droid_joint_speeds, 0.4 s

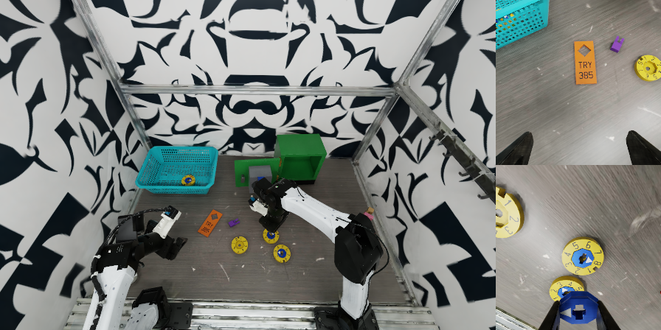R joints 40 112 92 -70 0 -9, 282 -69 105, -1 0 -100, 75 -66 -1, 33. L joints 10 47 41 -52 24 33, 217 279 166, 55 -31 -77, -49 -87 0, 89. Camera -60 27 873, 65 0 -76, 2 -100 1

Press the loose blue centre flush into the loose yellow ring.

[0.43, 0.20, 0.15, 0.14, 0.00, -0.27, 0.76, 0.00, 0.00, 0.00, 0.00, 0.00, 0.00, 0.05]
